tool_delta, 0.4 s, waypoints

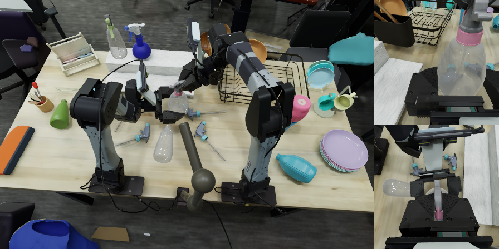R -19 621 525, -78 63 -6, -6 1 100, 14. L -17 750 521, 98 16 15, 15 -2 -99, 82. Camera 849, 1 87 49, 100 -1 0

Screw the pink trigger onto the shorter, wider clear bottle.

R500497500499500500486 L501503501500501501461
